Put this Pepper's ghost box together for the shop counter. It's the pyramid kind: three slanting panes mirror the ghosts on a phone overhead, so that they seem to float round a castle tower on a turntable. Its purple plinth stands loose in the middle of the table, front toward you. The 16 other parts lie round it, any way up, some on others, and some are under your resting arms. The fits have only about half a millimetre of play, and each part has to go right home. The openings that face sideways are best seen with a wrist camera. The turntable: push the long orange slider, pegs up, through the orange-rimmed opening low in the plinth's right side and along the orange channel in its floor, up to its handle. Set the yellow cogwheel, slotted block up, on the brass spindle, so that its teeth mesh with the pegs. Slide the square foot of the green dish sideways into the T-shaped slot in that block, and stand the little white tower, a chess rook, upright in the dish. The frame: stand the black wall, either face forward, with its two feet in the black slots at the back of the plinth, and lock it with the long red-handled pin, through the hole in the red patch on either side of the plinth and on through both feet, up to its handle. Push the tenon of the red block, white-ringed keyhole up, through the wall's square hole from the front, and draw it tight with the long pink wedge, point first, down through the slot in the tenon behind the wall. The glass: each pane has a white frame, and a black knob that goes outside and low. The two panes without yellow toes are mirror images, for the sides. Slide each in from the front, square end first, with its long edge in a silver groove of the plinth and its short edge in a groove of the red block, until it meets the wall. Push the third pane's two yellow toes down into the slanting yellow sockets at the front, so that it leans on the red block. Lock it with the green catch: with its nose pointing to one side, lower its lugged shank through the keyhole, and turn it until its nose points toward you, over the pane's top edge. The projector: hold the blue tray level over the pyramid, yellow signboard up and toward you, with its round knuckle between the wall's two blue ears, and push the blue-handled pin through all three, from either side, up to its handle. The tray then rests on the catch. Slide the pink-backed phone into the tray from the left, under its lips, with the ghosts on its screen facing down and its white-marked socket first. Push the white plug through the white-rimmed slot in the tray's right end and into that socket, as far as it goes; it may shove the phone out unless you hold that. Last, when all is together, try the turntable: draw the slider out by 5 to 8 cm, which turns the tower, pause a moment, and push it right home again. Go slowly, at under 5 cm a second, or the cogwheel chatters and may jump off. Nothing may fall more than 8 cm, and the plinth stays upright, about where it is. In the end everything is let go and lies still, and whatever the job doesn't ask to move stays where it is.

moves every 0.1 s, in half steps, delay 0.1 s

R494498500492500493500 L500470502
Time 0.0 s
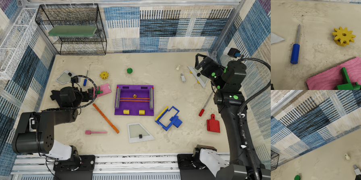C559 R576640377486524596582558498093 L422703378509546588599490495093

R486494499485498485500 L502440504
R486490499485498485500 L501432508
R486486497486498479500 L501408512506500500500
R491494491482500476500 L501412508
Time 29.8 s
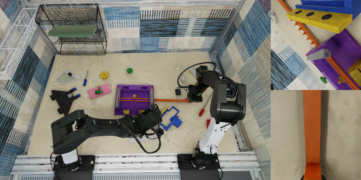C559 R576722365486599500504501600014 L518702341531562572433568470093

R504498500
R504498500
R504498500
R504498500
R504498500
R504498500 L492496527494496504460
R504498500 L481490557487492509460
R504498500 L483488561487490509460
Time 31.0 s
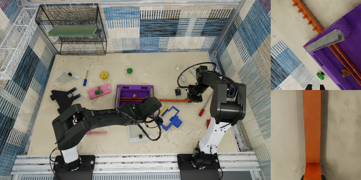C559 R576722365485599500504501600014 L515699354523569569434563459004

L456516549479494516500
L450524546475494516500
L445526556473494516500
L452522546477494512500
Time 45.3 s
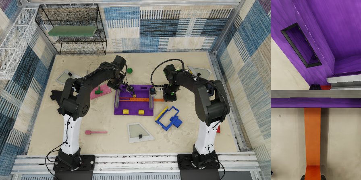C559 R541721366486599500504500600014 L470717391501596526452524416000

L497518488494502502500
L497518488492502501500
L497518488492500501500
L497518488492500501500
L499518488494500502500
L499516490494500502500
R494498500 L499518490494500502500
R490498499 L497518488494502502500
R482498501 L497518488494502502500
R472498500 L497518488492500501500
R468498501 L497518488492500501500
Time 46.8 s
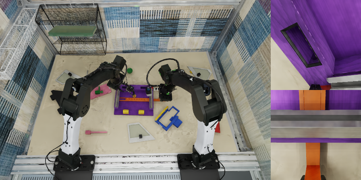C559 R534721366484599500504501600014 L470717391501596526452524416000

R476500500 L497518488492502501500
R484500501 L497518488492502503500
R488500501 L499518488494500502500
R490500499 L499516490494500502500
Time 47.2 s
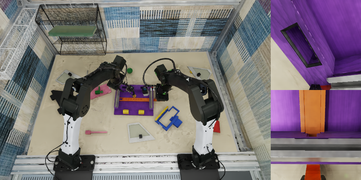C559 R529721366483599500504501600014 L470717391501596526452524416000

R492500499 L499516490494500502500
R492500499 L499518488494502502500
R492500501 L499518490494502502500
R492500501 L499518488494500502500
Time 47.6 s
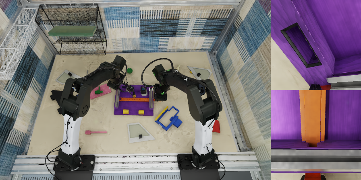C559 R527721366483599500504501600014 L470717391501596526452524416000

R492500501 L497518488492500501500
R492500501 L497518488492500501500
R494500502 L497518488494502502500
R494500502 L499518488494500502500
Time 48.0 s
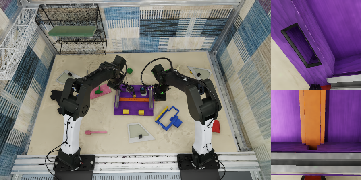C559 R527721366484599499505502600014 L470717391501596526452524416000

R492500501 L497518488494500502500
R494500502 L497518488492500501500
R494500502 L497518488492502501500
R494500502 L497518488494502502500
R494500502 L499518488494500502500
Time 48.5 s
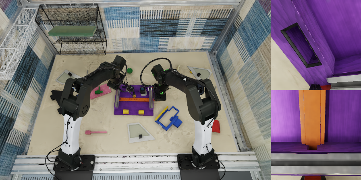C559 R527721366485599499505501600014 L470717391501596526452524416000

R494500500 L499518488494500502500
R494500500 L497518488492500501500
R494500500 L497518488492502501500
R494500500 L497518488494502502500
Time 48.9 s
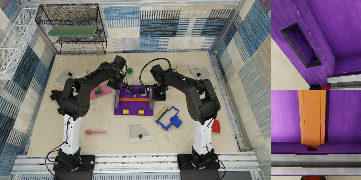C559 R527721366487599500505501600014 L470717391501596526452524416000

R494500500 L499518488494500502500
R494500500 L499518488494500502500
R494500500 L497518488492500501500
R494500500 L497518488492502501500
R494500500 L497518488494502502500
R494500500 L499518488494500502500
R496500500500498504518 L497518488494500502500
R496500500500498502518 L497518488492500501500
R506502500500500498511 L497518488492500501500
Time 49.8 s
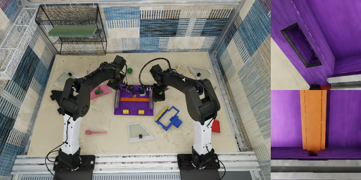C559 R525720365485599499505502600025 L470717391501596526452524416000

R507502509 L497518488494500502500
R507502509 L499518488494502502500
R507502509 L499518488494500502500
R513494509 L503492490492502501500
R521486512502502496500 L508466495492502503500
R523478512 L498454502492494495500
R523470510 L486442505493484487500
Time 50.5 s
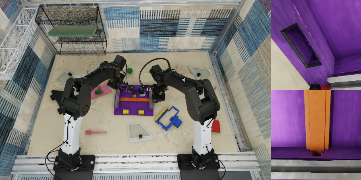C559 R525720366485599499505502600031 L470717391500597524452521415000

R524466502500502494500 L475446516496474478500
R529464494499502492500 L465452531498464470500
R529458490499500492500 L467456542501460464500
R535450489499500490500 L473458542501460462500
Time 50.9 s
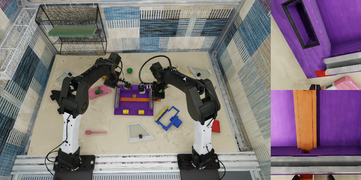C559 R524718368483599501505500600031 L465716391504598518461518410000

R537442485497502490500 L478458544501460460540
R539434485497502490500 L480460545501460460540
R537424483497502490500 L478460546501460460540
R540418479497502488500 L476460548501460460540
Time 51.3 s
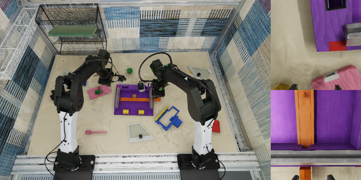C559 R523712369482598501504499600031 L457715395518597514487517402043

R540436475495502488500 L474456552503460458540
R542456473495502488500 L474452554505460458522
R542474473493502487500 L470450552505460458506
R540482475493502487500 L470448554505460458500
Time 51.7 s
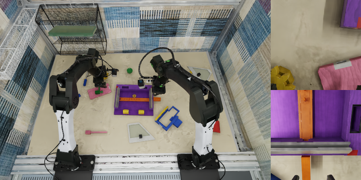C559 R523705369481598502504499600031 L449715399531594515511512401087

R538482477495502488500 L470446552507464460500
R538480481497502488500 L472446550507468464500
R535482483497502488500 L478446544508474469500
R531488488499502490500 L487446541510478473500
